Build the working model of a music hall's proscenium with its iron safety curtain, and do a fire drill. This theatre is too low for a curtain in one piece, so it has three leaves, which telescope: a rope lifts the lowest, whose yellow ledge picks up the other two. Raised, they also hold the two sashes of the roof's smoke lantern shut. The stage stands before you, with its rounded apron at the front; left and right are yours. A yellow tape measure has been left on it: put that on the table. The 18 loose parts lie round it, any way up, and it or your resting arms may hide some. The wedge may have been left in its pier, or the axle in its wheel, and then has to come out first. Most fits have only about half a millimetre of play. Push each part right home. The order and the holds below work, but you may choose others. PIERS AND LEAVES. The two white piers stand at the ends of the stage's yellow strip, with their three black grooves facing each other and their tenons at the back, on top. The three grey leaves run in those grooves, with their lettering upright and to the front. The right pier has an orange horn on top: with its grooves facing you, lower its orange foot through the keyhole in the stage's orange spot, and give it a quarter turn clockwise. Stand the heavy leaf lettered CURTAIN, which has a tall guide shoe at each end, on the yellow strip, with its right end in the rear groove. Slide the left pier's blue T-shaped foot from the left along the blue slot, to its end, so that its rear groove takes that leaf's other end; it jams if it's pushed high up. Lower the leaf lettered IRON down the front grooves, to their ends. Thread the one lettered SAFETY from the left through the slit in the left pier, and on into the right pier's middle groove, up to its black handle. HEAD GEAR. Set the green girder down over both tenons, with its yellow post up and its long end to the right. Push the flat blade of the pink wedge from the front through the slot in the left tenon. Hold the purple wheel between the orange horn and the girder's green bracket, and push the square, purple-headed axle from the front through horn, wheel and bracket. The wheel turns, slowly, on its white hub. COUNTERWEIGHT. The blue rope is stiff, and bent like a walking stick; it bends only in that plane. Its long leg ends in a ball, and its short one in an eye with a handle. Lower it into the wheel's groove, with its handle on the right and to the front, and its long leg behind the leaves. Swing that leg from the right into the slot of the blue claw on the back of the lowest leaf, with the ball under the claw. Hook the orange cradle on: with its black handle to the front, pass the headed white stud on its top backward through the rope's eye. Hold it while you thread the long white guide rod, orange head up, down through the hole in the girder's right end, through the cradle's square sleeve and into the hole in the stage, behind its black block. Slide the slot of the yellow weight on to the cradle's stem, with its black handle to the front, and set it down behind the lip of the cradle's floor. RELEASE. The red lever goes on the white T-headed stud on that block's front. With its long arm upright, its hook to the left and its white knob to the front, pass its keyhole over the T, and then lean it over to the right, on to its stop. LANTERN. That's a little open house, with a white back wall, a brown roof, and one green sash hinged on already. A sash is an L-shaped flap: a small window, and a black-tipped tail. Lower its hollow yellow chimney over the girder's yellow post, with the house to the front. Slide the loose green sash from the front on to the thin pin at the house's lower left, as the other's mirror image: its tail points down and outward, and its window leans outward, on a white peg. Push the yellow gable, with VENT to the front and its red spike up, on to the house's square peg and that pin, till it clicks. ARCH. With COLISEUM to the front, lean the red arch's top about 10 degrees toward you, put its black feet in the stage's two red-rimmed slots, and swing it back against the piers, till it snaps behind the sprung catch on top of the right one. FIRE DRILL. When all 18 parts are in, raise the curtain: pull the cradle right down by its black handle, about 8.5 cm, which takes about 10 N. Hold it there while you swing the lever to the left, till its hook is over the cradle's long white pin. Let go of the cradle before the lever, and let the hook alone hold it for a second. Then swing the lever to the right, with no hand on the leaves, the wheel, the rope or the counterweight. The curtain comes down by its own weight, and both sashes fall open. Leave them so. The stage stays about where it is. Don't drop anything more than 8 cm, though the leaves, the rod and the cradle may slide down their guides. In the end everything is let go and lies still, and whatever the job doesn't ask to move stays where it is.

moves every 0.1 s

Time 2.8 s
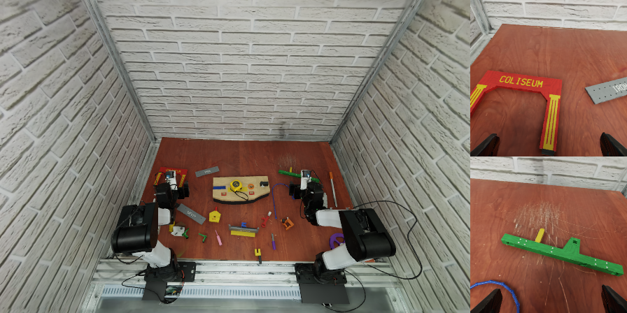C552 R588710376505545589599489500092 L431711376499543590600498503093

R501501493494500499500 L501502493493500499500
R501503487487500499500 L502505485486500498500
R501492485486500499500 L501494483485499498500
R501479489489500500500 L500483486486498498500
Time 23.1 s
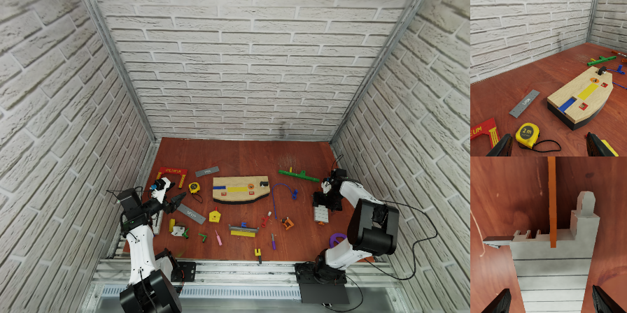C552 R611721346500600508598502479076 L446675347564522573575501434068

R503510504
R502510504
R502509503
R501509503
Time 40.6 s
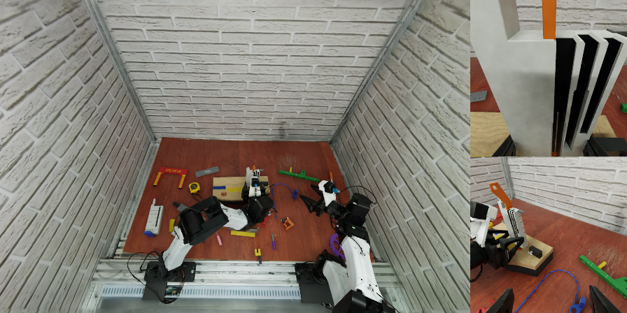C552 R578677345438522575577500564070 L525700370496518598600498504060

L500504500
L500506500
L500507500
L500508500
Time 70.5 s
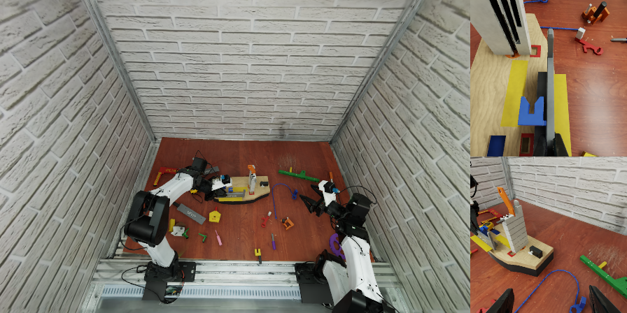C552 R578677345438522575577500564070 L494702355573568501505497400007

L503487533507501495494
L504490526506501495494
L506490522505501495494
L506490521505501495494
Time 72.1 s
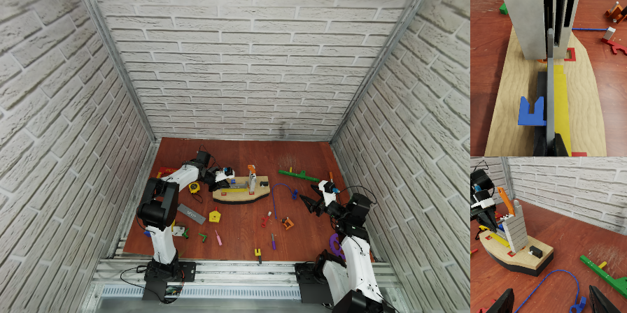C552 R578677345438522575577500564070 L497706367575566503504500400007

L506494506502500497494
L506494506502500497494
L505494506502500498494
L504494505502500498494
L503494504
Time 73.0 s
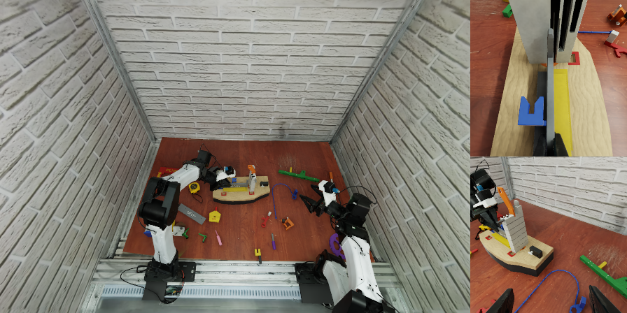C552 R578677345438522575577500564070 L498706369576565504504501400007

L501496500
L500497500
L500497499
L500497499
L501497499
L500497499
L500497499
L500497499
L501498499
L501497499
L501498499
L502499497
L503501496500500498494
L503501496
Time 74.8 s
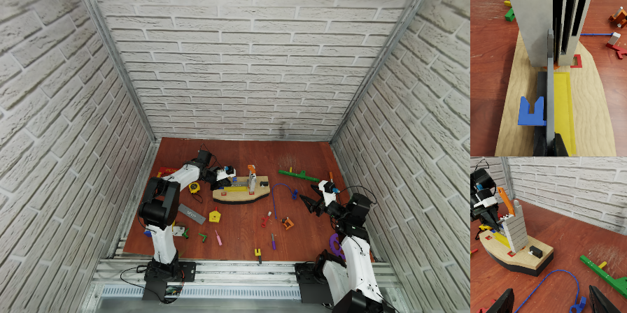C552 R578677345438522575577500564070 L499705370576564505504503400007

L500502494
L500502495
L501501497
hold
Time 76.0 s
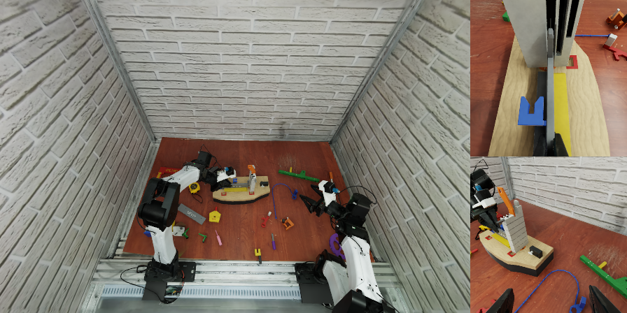C552 R578677345438522575577500564070 L499706368577564504504501400007

L504501501
L503502501
L502502502
L502502502
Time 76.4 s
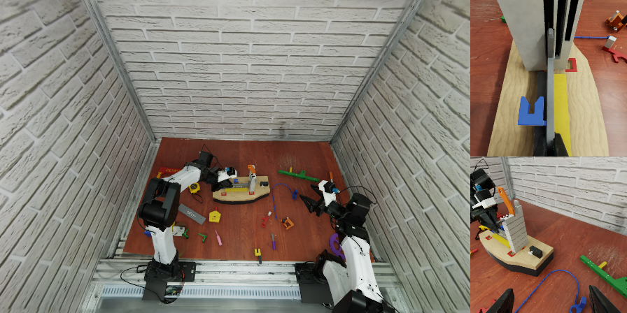C552 R578677345438522575577500564070 L501706368577564504504501400007

L502502502
L503502502
L503503502
L504504502
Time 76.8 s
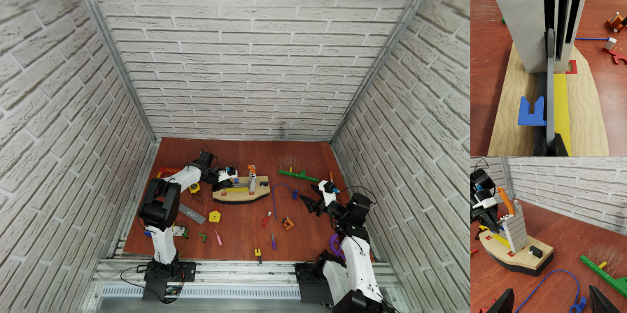C552 R578677345438522575577500564070 L501705368577563504504501400007

L504504502
L503505502
L501505502
L501505502
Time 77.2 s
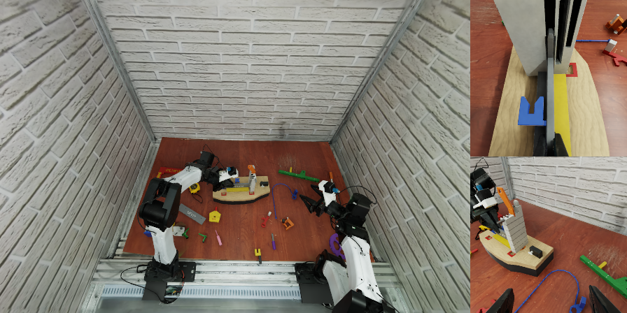C552 R578677345438522575577500564070 L502705368578563504504502400007

L500505502
L500505502
L500505502
L500505502
L500505502
L500505502
L500505501
L500505501
L499504501
L499503501
hold
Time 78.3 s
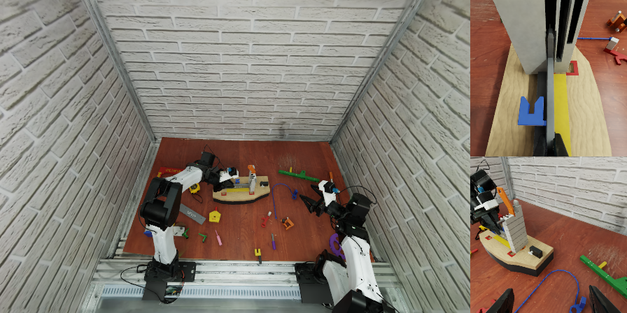C552 R578677345438522575577500564070 L503706368577564504504501400007

hold
L499499501
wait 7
L500499501500501500516
L500499501500501500516
L500500500500501500513
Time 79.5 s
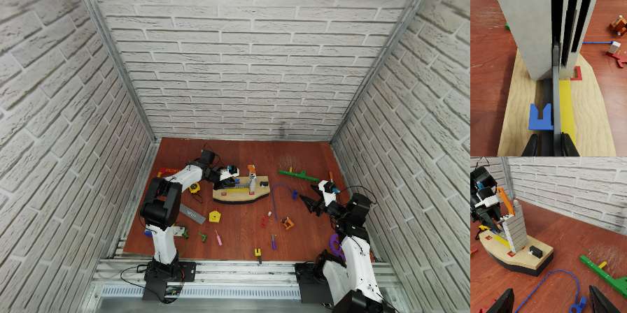C552 R578677345438522575577500564070 L503704370578562505503504400022

L498508494497500502500
L497511493496500503500
L497511493496499503500
L496511493496499503500
L496510494496499502500
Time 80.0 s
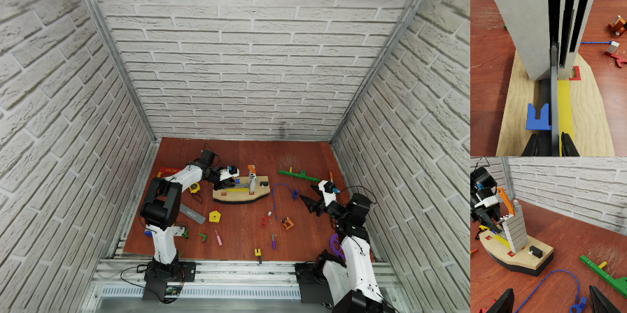C552 R578677345438522575577500564070 L503704369578562505503504400022

L497508496497499502500
L498505499
L499504500
L498503500
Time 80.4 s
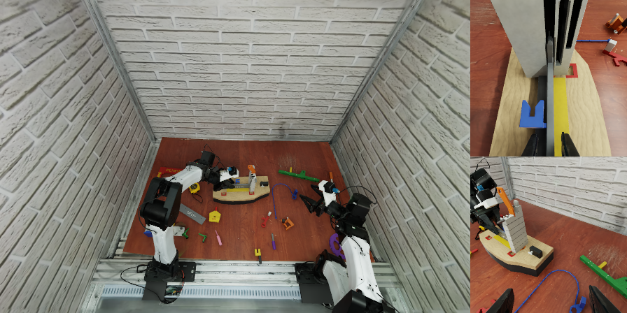C552 R578677345438522575577500564070 L503705368577563504503502400022

L499503500
L499503500
hold
hold
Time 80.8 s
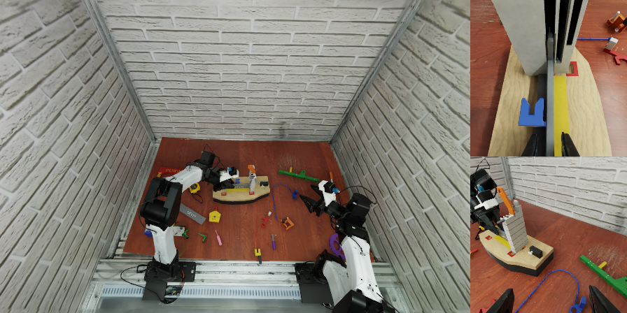C552 R578677345438522575577500564070 L503706368577564504503502400022

hold
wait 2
L492493500
L483487500501499499500
L476480499
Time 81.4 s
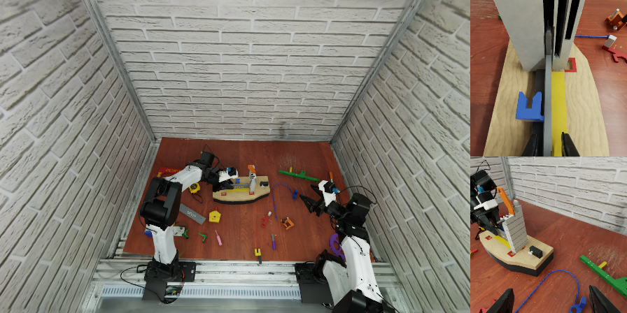C552 R578677345438522575577500564070 L502707368576565503504500400022

L472472500
L473464498503501498500
L476458497505502497500
L482458498506503496500
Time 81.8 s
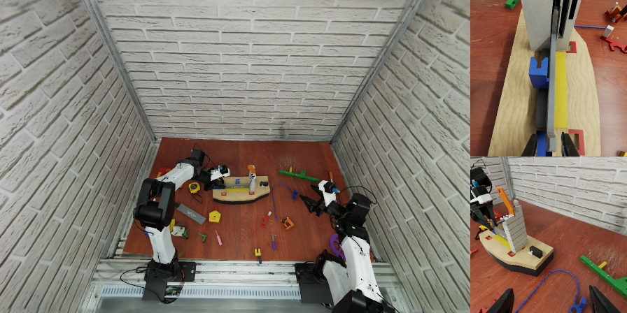C552 R578677345438522575577500564070 L491703368574567504507497400022

L486461498505503496500
L494468498505503496500
L499474498505503496500
L502476499505503495500
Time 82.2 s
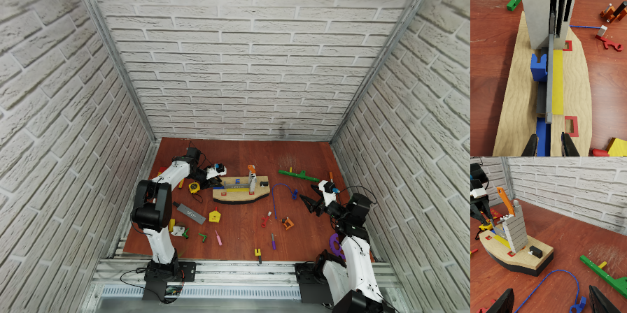C552 R578677345438522575577500564070 L488700367574567503506497400022

L502476501505502495500
L502476502505502495500
L502476503506501495500
L502479503506501496500
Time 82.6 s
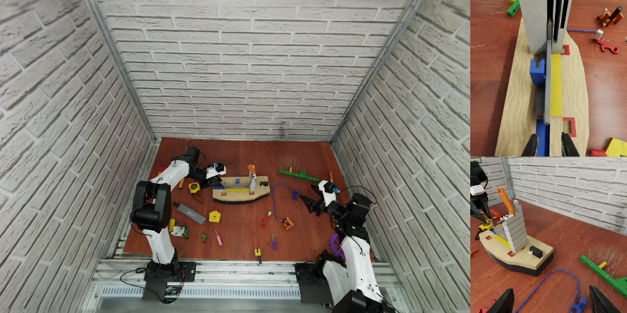C552 R578677345438522575577500564070 L488698367575566502505498400022

L501485502504501497500
L501493502
hold
L500504499
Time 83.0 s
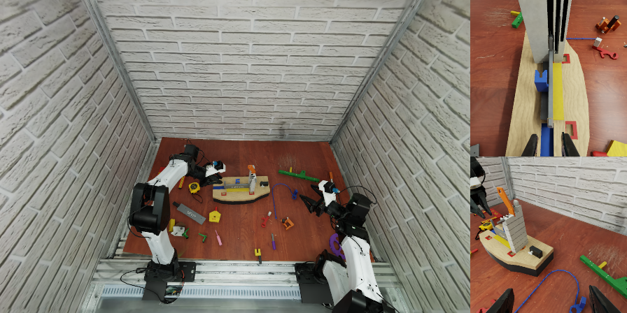C552 R578677345438522575577500564070 L488693368578563505504503400022

L500505499
L500505499
L500504500
L500504500
L500504499
L500504499
L499504500
L499504500
R492507500497494497500 L494497499497493495500
R485515499493487494500 L488489499496487490500
R476517502490478492500 L474479492496480484500
R469518504489471492500 L464463488499475480500
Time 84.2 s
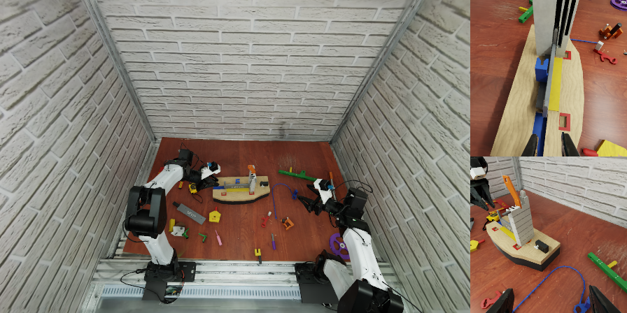C552 R574680347430531565569502573070 L482694365581558511518494402022

R462516507490464493507 L456453483504472478500
R458515508492460495507 L452452480507471478500
R453510512496457498500 L451457477510472480500
R451509514499457501500 L450461475512473482500
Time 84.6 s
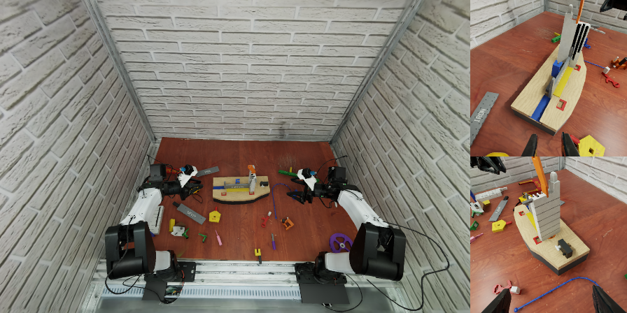C552 R562686355414541530536507593076 L464683357581541542549492413022

R448510520502459504500 L455467476514475486500
R446511525504462507500 L459471477515477490500
R449512528505470508500 L469479481513482495500
R452513528505477508500 L474485485511485498500
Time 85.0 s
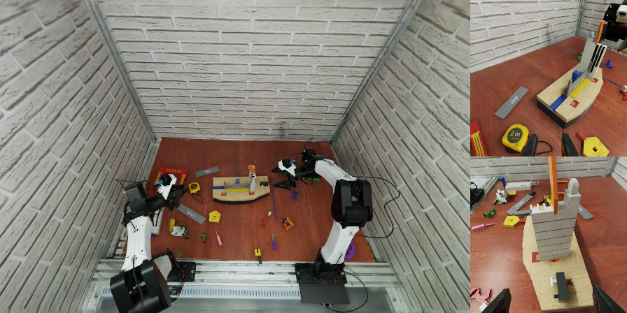C552 R546691369408539499499500600076 L450677349569527567570496429022

R460510516503486506500 L483491491508490500500
R465509509500492505500 L488495493506493500500
R472507497497496504500 L495496497505497501500
R477506495495498503500 L498496499504499501500
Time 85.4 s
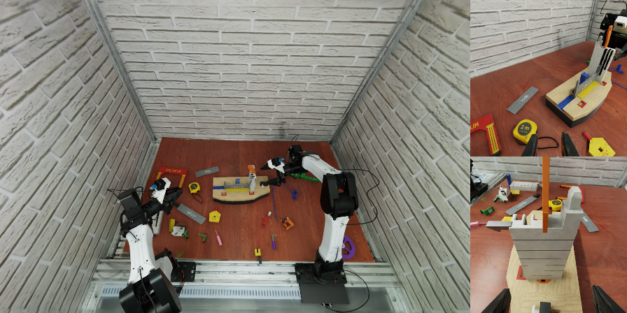C552 R536694374408538492489494599076 L446676347564524573575498434022

R485506494493499503500 L500496500504500501500
R491506493492499503500 L500497500503500501500
R495504494493500503500 L499497500503499501500
R496504493493499503500 L499497500503499502500
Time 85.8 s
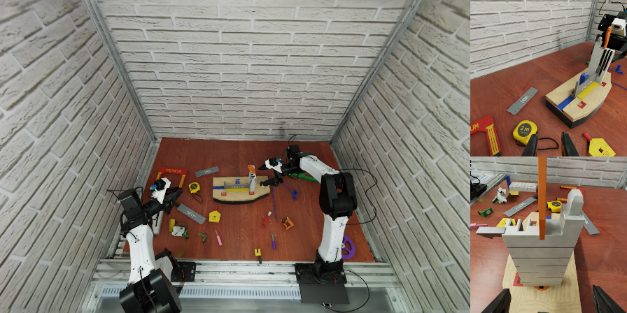C552 R534695374407537492489494599076 L446676347564523573575499434022

R496504493493499502500 L499497500503499502500
R496503492493499502500 L499498501
R496504493493499502500
R497504494494499501500
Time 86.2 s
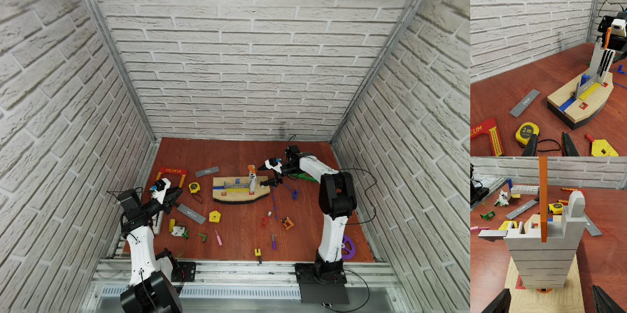C552 R534695373407535491489497599076 L446675347564522574575501434022

R498504495496500501500
R500502497
hold
R500497502
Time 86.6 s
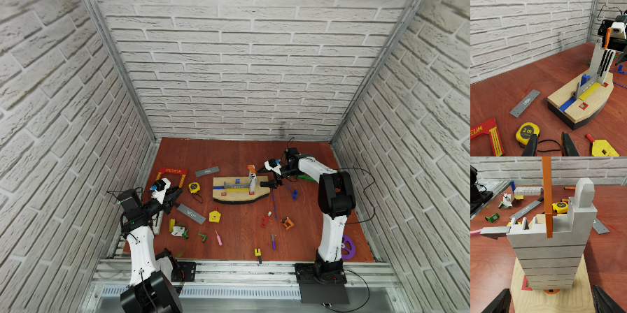C552 R533696371407534489489502599076 L446675347564522574575501434022

R500496503
R500497502
R500497502
R500497502
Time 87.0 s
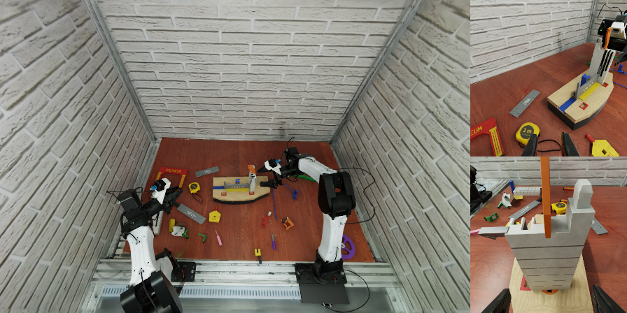C552 R533696372407534489489500599076 L446675347564522574575501434022

R500497501
R500497500
R500497500
R493500498500499499500
R487502496
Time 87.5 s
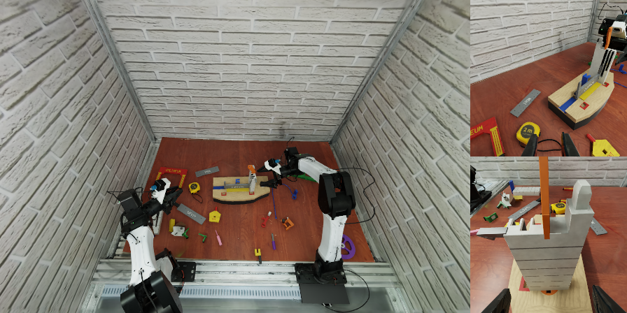C552 R532696372407534489488500599076 L446675347563522574576501435022

R487502497
R490503497
R493501500
R494501500
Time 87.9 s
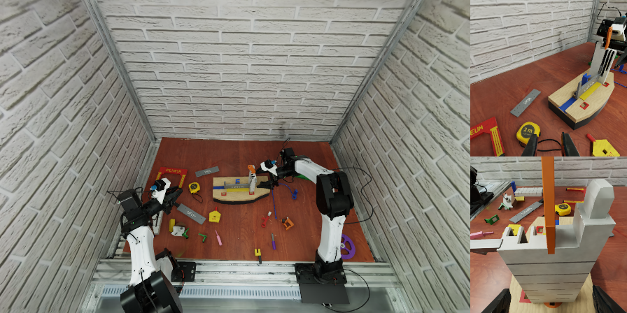C552 R529698371407534487487502599076 L446675347563522574576501435022

R492501500
R491500500
R491500500
R495500501
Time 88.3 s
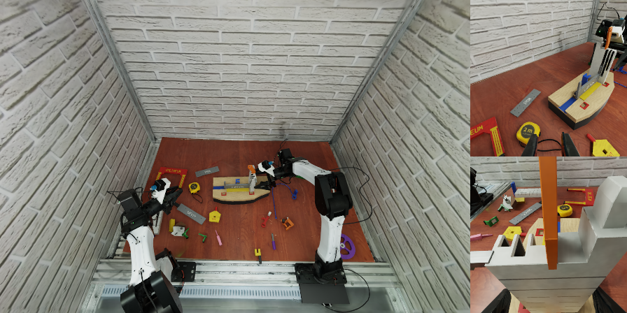C552 R526699370407533487487503599076 L446675347563522574576501435022

R496500501503501499500
R495500502503501499500
R495501501502501498500
R494500500502501498500
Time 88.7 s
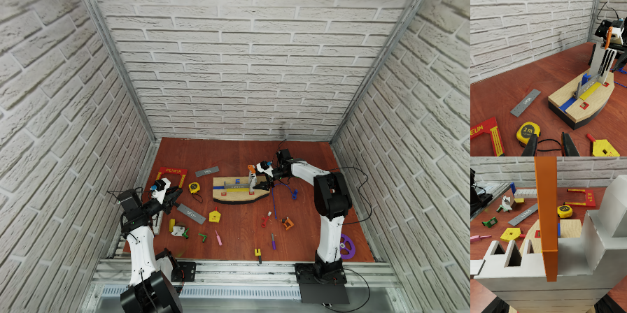C552 R524699370406533487487503599076 L446675347563522574576501435022

R497500501502501498500
R499500501503501498500
R501499502503501498500
R501499502503501498500
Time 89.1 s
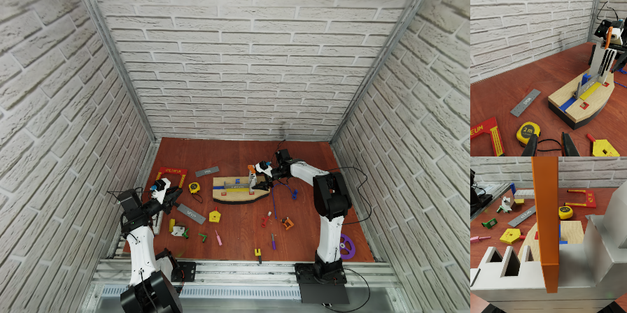C552 R523699370406532487487503599076 L446675347563522574576501435022

R501499501502501498500
R501499501502501498500
R501500501502501498500
hold
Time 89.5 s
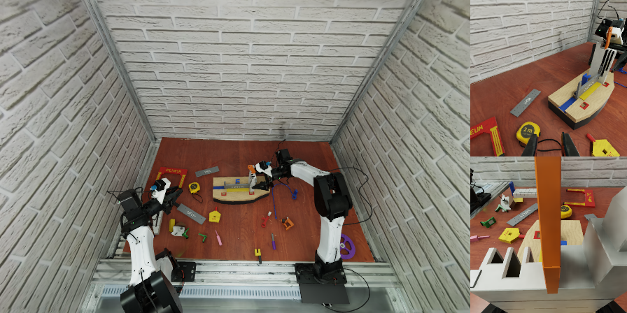C552 R523699370407534488487501599076 L446675347563522574576501435022

hold
hold
R500501500500500500495
R500500499500500500495
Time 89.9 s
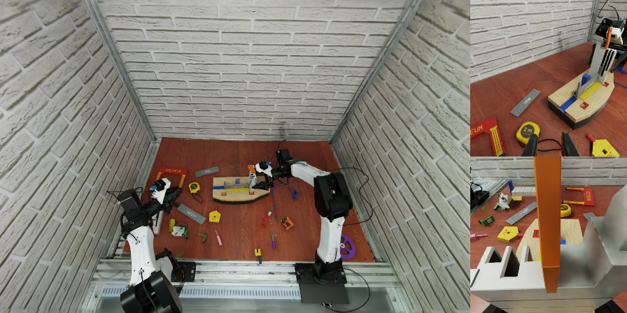C552 R523699370407535488488501599073 L446675347563522574576501435022

R500500499500500500495
R500499500500500500495
R500499500500500500495
R500499500500500500495
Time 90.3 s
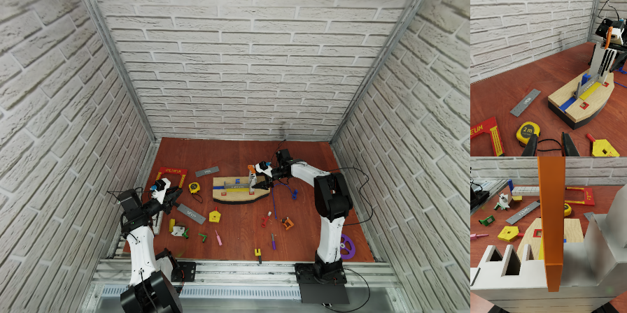C552 R524700370407535488488501599067 L446675347563522574576501435022

R500499500500500500495
R500499500500500500495
R500499500500500500495
R500499500500500500495
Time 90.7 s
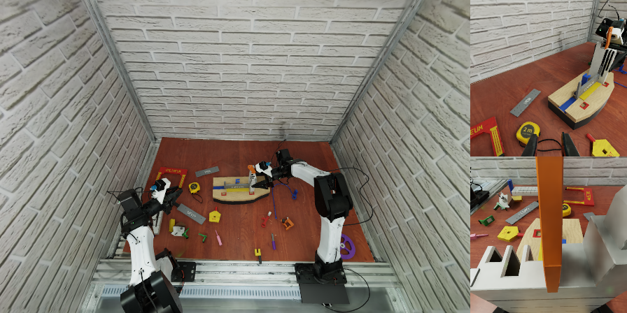C552 R523699370407535489488501599060 L446675347563522574576501435022

R500500500500500500495
R500499500500500500495
R500500500500500500495
R500499500500500500509
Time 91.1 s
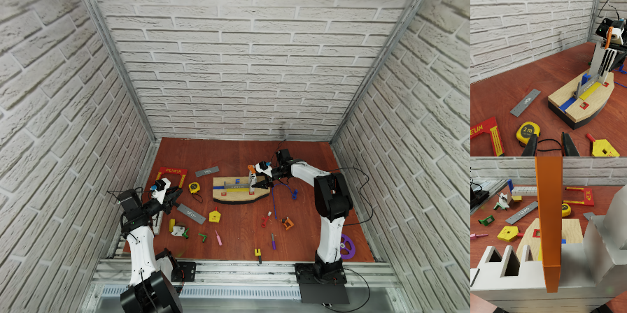C552 R523699370407535489488500599060 L446675347563522574576501435022

hold
hold
hold
R500499500500502500500
R500500500500503500500
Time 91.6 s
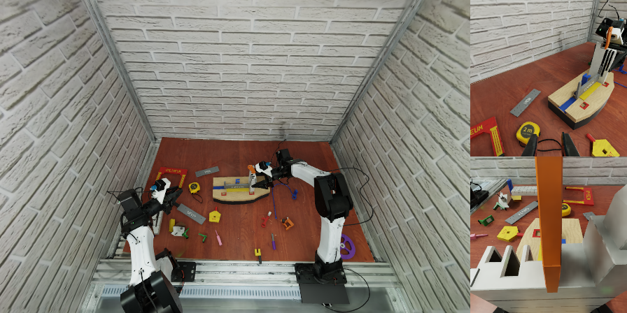C552 R523699370407535489489500599060 L446675347563522574576501435022

R500500500500505501500
R500500501500506501500
R500500501499507501500
R500499501500507501500
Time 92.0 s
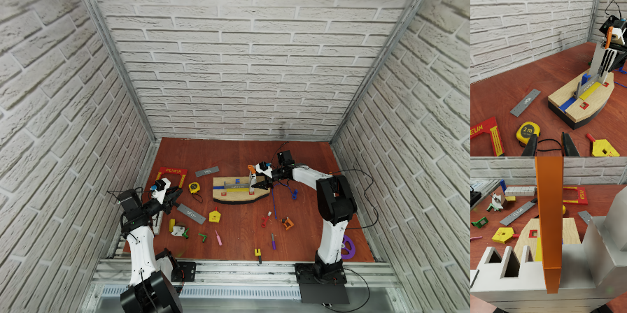C552 R524699370407535495495500600060 L446675347563522574576501435022

R500500501500507501500
R501500501500508501500
R501500501499505501500
R501500501499503501500
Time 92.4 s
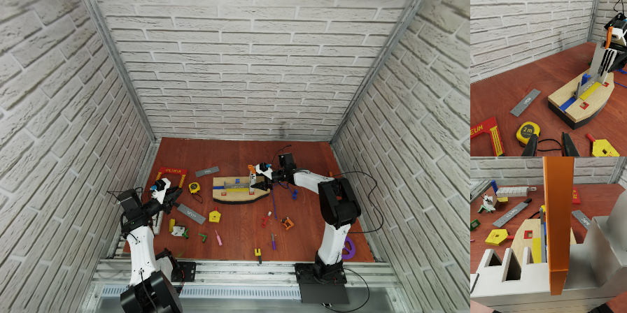C552 R523699370406535501501499600061 L446675347563522574576501435022

hold
hold
R501500500498501501516
R501500500498501501516
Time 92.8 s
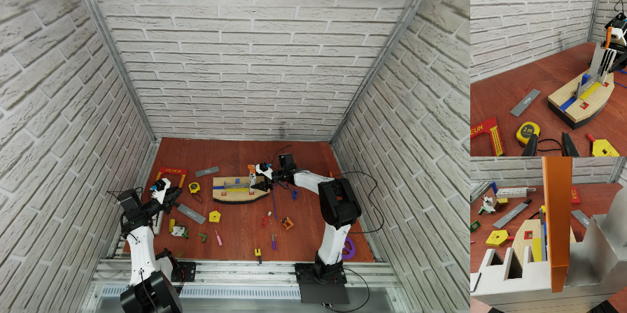C552 R523699370406535502502500600067 L446675347563522574576501435022

R501500501500501501509
hold
hold
hold
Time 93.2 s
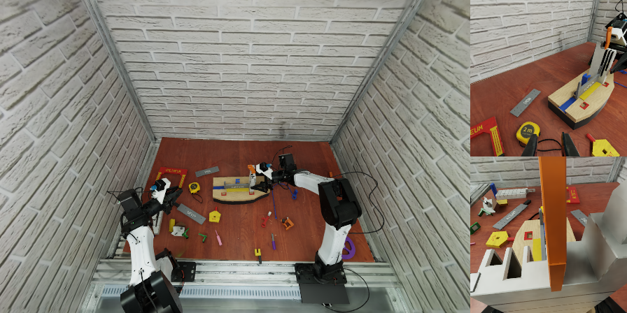C552 R523699370406534502503501600076 L446675347563522574576501435022

hold
hold
hold
hold
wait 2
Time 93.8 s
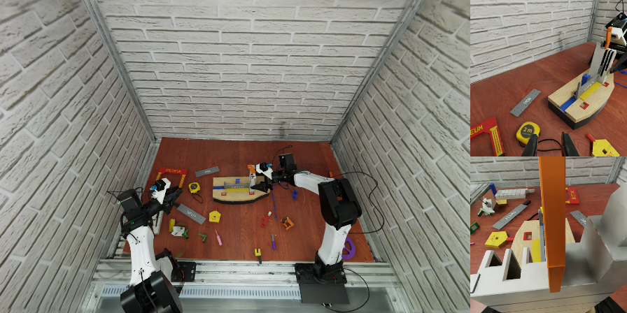C552 R523699370406534503503500600076 L446675347563522574576501435022

R507498500
R512496500501499499500
R515495499
R516493501
